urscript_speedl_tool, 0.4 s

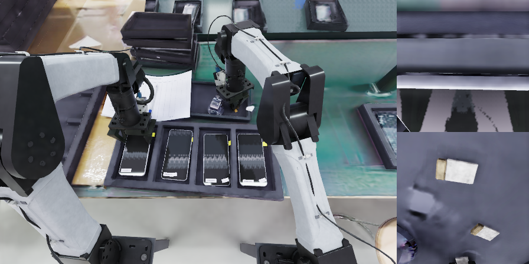R 110 532 388, 11 98 -17, 88 -1 48, 11. L -201 515 256, -3 97 -25, 100 2 -5, 76. Camera 551, -2 88 48, 100 3 0

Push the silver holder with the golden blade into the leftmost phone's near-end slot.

speedl(in_tool([-0.008, 0.000, -0.047, -0.02, 0.07, 0.00]), a=5) # right
rq_move(255) # right
speedl(in_tool([-0.013, -0.001, -0.062, 0.00, 0.16, 0.00]), a=5) # left
rq_move(90) # left
